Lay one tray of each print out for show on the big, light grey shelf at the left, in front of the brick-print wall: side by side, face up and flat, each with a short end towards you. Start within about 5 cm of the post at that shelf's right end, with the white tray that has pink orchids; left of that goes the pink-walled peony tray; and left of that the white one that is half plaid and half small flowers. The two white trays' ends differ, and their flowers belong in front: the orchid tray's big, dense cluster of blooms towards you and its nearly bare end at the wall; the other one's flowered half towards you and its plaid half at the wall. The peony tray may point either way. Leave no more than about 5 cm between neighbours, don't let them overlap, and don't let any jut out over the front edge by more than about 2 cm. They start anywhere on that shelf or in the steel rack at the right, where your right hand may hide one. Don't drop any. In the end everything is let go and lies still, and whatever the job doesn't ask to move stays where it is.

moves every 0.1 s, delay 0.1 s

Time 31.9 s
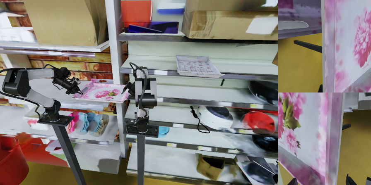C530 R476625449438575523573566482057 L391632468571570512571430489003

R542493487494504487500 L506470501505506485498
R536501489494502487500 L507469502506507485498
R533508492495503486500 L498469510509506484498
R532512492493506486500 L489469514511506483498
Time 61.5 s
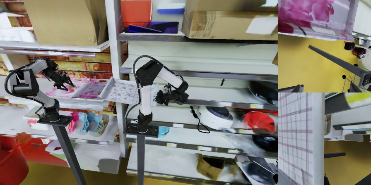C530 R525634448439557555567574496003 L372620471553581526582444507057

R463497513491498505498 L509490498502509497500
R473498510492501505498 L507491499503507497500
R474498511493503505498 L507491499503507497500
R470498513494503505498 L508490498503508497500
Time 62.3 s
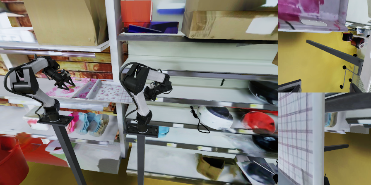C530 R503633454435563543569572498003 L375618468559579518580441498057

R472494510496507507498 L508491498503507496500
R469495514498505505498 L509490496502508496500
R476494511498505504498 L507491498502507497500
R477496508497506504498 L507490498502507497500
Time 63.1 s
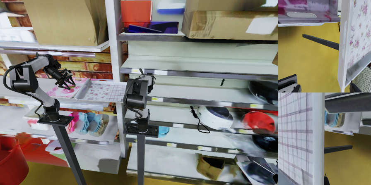C530 R483632457434562542569573501003 L378615465563577509577437491057

R492498511502507499498 L508493496501505497500
R496497512503507498498 L506493497500504497500
R501496512503506498498 L507496499501502498500
R504495513504506498498 L508499501502502498500
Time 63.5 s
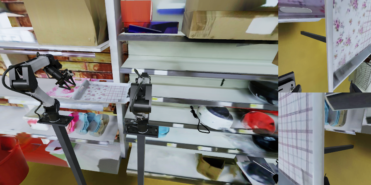C530 R479633457434563542569572500003 L379615464565576505576436489057

R506494514505505498498 L508501501
R505493514506504498498 L508503500
R505492514506503498498 L507504498
R504492513506503498498 L505504497
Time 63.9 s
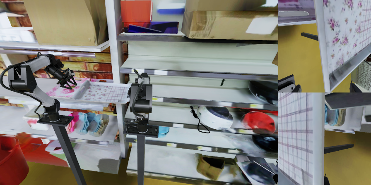C530 R479633456435564542569572497003 L381615465565576506576436486057

R504492514506503498498 L503503497
R505492514506503498498 L502502497
R505492514507503498498 L502502497
R505492514507503498498 L502502497
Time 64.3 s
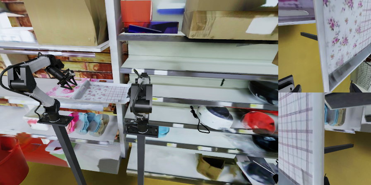C530 R479633456435564542569572497003 L381615465565576506576436487057

R505492514506503498498 L502502497
R505492514506503498498 L502502497
R505492514507503498498 L502502498
R505492514507503498498 L502501499
R505492514507503498498
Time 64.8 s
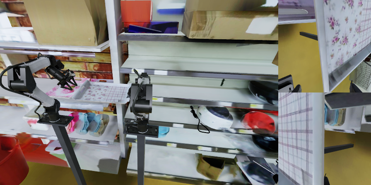C530 R479633456435564542569572497003 L382616464565575505575436487057

R505492514506503498498
R505492514506503498498
R504493511505503499498
R504493511505503499498
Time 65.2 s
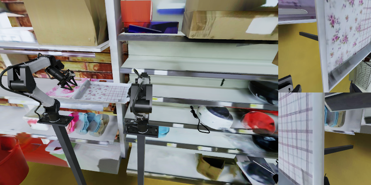C530 R479633457436563543569572498003 L382616464566575505575435488057

R504493510505502499498
R503494510505502499498
R503493510505502499498
R503494510505502499498
R503494510505502499498
R503494509505502499498
R503494509504502499498
R503494509504502499498
R503494509505502499498
R503494509505502499498
R504494509504502499498
R502495507503502499498 L508509497497498501500
R501497505502501499498 L514517494495498502500
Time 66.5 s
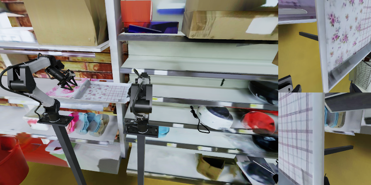C530 R479633457436563543569572498003 L382616464566575505575435487057

R501497504 L513517492493496502500
R502497505 L509517495493494503500
R502497505 L507516499495495503500
R502496506503501499498 L506516499496496503500
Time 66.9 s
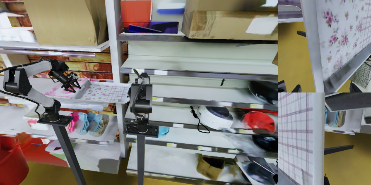C530 R479633457436563543569572497003 L388621462567574503574434487057

R502496506503501499498 L504514500496496503500
R502496506503501499498 L502511500497496503500
R502496506503501499498 L501509501498497504500
R502496506503501499498 L501509501499497504500
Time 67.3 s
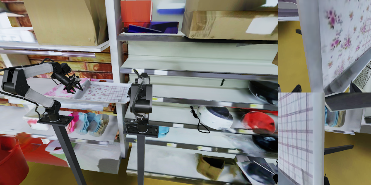C530 R479633457436563543569572497003 L391624462567574502574434490057

R502496505503501499498 L502510502500497503500
R502496505 L501510501499497503500
R502497505 L499508501499498504500
R501496505 L498506502499498504500
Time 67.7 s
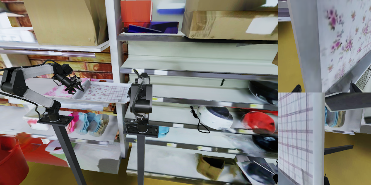C530 R479633457436563543569572497003 L393627462567574502574434491057

R501496505 L497504503500498503500
R501497504 L496504503500498503460
R501497504 L496504503500498503460
R501497504 L496504503500499503464
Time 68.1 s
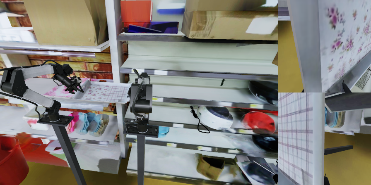C530 R479633457436563544570572497003 L393627462566575502575435492027

R501497504 L498502502500499501482
R500497503 L502498500
R500497503 L503497499
R500497503 L503497499
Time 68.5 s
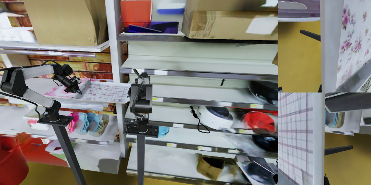C530 R479633458437564544570572497003 L391629463563578504578437493003

R500497503 L503497499
R500497503 L503497499
R500496503 L503497499
R500497503 L503497499
R500497503 L503497499
R500497503 L503498499
R500497503 L503498499
R500497503 L503498499
R500497503 L503498499
R501500502501500499498 L507492498500502495498
R503504501499501498498 L512486497500504491498
R504508501498501497524 L515480496500505487498
R506511500497502496524 L519474495501507484498
R506512500497502496540 L518475495501506485498
R510515500497504493532 L517475496501506486498
R512516501496504492518 L515477497502505487498
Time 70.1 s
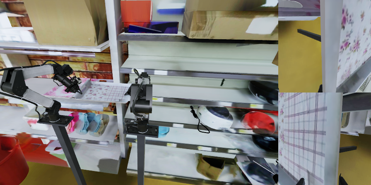C530 R478632458433560543566575500046 L392628462565576503576435493003

R512518501496505491500 L514477498502505487498
R513518501496505491500 L514478498502505488498
R513518501496505491500 L514478498502505488498
R513519501495505491500 L513478499502505488498
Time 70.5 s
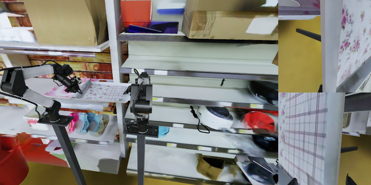C530 R477631458432559543566575501056 L393627462566575502575434493003

R522509494495505491500 L513477499502505488498
R531499487495505491500 L513475498502505488498
R537486486498503491500 L511474500502505486498
R537477489504500490500 L508473503502505484498
R527486494506497489500 L509472505503505483498
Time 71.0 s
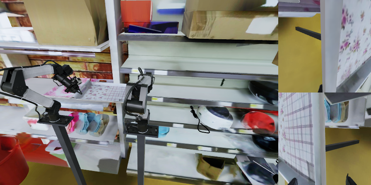C530 R483627452433561542564576490056 L392627461566575500575434495003

R520497497505496489500 L502475512504505481498
R516503496500497490500 L494478517504506479498
R516505496498499491500 L486482523507506480498
R514507497497500491500 L483482528514507480498
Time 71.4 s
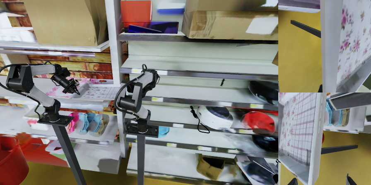C530 R486621451433559545565576498056 L387629462569572494572431506003

R513510496496500491500 L481481531520508481498
R512511496495500492500 L479483532523508482498
R512511497494501492500 L485483529523507484498
R512511497494501492500 L482486527523506487498
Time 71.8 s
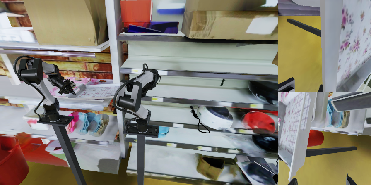C530 R487620451433558546566575501056 L376632467574567493567426503003

R512512496494502492500 L476489525522504488498
R512512496493502492500 L473492525520503490498
R512512496493502493500 L469494522520501492498
R512512496493501493500 L466494519520499493498
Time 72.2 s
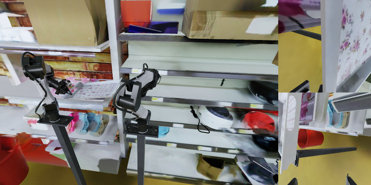C530 R487620451433558546566575501056 L367634470577563498563423494003

R512512496494501492500 L462494516519497493498
R511512497494501492500 L473492515516498494498
R511512496494501492500 L472491513514494494498
R511512496493502492500 L467491511511488494498
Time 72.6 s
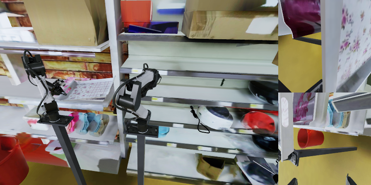C530 R487620451432558546565576502056 L355637472578562506562422488003

R511512496493502492500 L469491511509486494498
R511512496493502492500 L471489513507483494498
R511512496493502492500 L473487514506480494498
R511512496493502492500 L471485517504475493498
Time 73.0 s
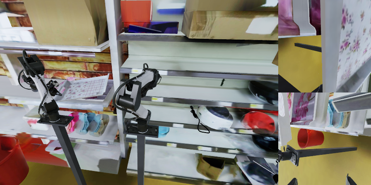C530 R487620451432558546565576502056 L346638472577561519563422494003

R512512497494502492500 L471482520502472492498
R511512497495501493500 L467481524501470492498
R509510497496500494500 L463480527501469492498
R507508498497500494500 L458479527501469492498
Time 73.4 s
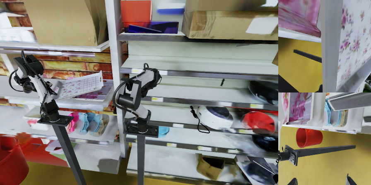C530 R488620450434560545566575499056 L337637474571562534562422511003

R507507498498500494500 L455477527502469492498
R506507498498500494500 L463478524503475493498
R506507498498500494500 L463478524504476494498
R506507498497501495500 L460478524504477494498
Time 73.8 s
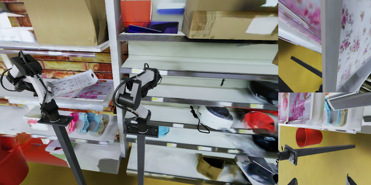C530 R489621450434560544567574499056 L326635478561564546557424531003

R506507498497501495500 L458478523505477495498
R506506498498500495500 L455477524506477494498
R506506498498500495500 L455476525507477494498
R506505498498500495500 L452476527508477495498
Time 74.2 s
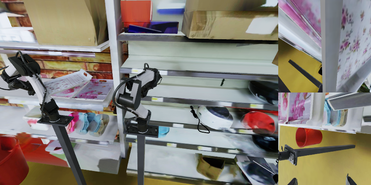C530 R489620450434560544567574499056 L314634481552568553551426545003

R506505498498501495500 L452475528509477495498
R506505499498501495500 L452474529509477494498
R505505498498501496500 L452474529510478494498
R505505498498501496500 L464474525511482494498
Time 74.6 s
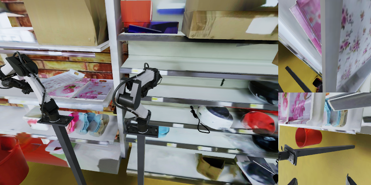C530 R489620450434560545567574500056 L301633486540570559542429557003

R505505499498501496500 L464475526512483494498
R505504499499500496500 L461475529512484495498
R505504499499500496500 L454475533512483496498
R505504498499500496500 L465474528513486495498
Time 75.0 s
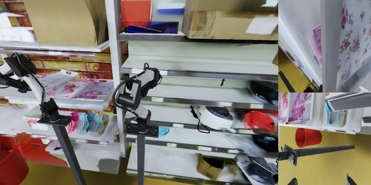C530 R489620450434560545567574500056 L289634491531572563531430565003

R504504498499500497500 L468475530512487496498
R504504499499500497500 L466478533512488497498
R504503499499500497500 L459479537511488498498
R504503499499501497500 L471478531511491497498
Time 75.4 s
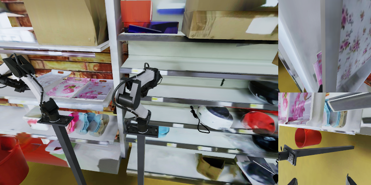C530 R489620450434560545568574500056 L278635496521572566520431569003

R503503499499501497500 L474485531509492499498
R503503499499500497500 L472491533508493501498
R503503499 L467495537507493502498
R503503499 L475491529507495501498
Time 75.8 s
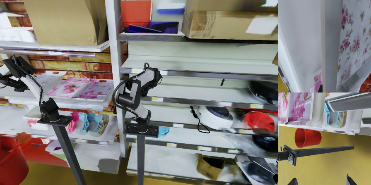C530 R489620451434560545568574501056 L270639504515573567512432572003

R503503499 L481497524506496502498
R503503499 L482503521506498504498
R503503498 L483510522506499504498
R503503498 L491507517505500501498
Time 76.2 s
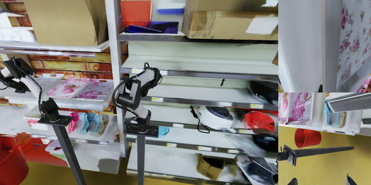C530 R489619451434560546568573501056 L264646508509576565508435575003

R503503499 L496508512504501500498
R503503499 L498506509505502501498
R503503499 L500509507504502500498
R503504499 L501511505503502499498
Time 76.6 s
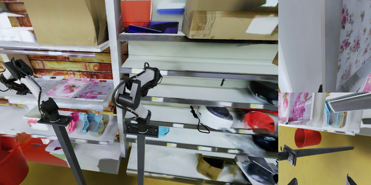C530 R489619451434560546568573501056 L262652510507576564508435576003

R503504499 L502510504
R503504498 L502511503501501499498
R503504498 L503512501
R503504499 L503513501499501498498
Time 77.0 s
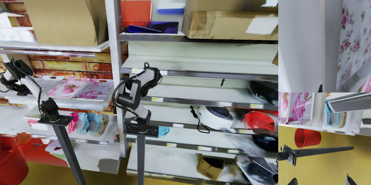C530 R489619451434560546568573501056 L262654511506575565509434575003

R503504499 L503514500498501497498
R503504499 L503516499498501497498
R503504499 L503518499497500498498
R503504499 L502515499497500498498
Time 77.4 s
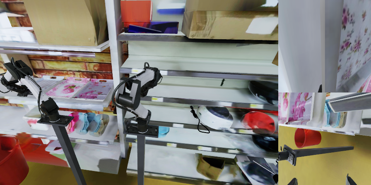C530 R489619451434560546568573501056 L262656511507575565509434575003

R503504499 L503514499497500498498
R503503499 L503513498497501498498
R502503499 L503513498497501498498
R502502499 L503513498497500498498
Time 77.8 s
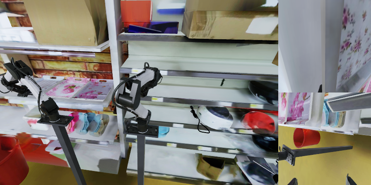C530 R490620450435561545569572501056 L262656511507575566509434575003

L503513499497500498498
L503513498497500498498
L503512498497500498498
L503512498497501498498
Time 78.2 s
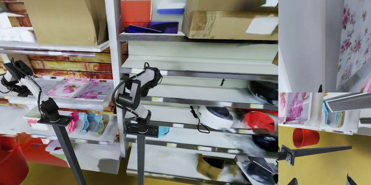C530 R490620450436562545569572500056 L262656511506575566509434575003

L503512498497501498498
L503512499497500498498
L503512499497500498498
L503512498497500498498
L503512498497500498498
L503512498497501498498
L503512498497501498498
L503512499497500498498
L503512498497500498498
L503512498497500497498
L503512498497500498498
L503512499497501498498
L503512498497501498498
L503511498497500498498
L503512499497500498498
L503512498497500498498
L502512498497500497522
L501513497497500497522
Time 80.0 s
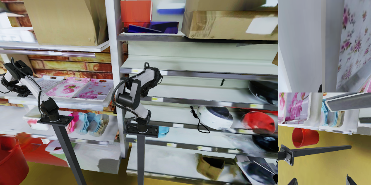C530 R490620450436562545570572500056 L262657511507575566509434575006

L499512496497500498533
L497511496497500498519
L495499489498500498509
L493488482
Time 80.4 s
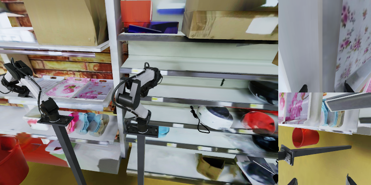C530 R490620450436562545570572500056 L263657511509575565508434575042

L489473477499500502500
L483459473502500506500
L481455473504500509500
L480454476505501511500
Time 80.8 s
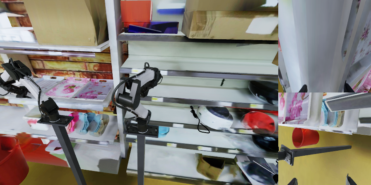C530 R490620450436562545570572500056 L264653504514576563502436577042

L484465485504502510500
L487477492503502508500
L490484497502502507500
L491486497501501506500
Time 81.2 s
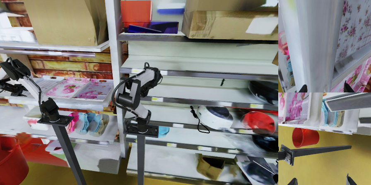C530 R490620450436562545570572500056 L262647499511574566505433574042

L490486497501501506500
L490486497500500506500
L490486497500500506500
L490486496500500506500
L490486496500500506500
L490486497500500506500
L490486497500500506500
L490486496500500506500
L490486496500500506500
L490486496500500506500
L490486497500500506500
L490486496500500506500
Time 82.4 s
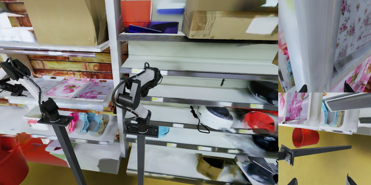C530 R490620450436562545570572500056 L262647500511574566505433574042

L491488496500500505500
L492489496500500504500
L492489497500500504500
L492490497500500505500
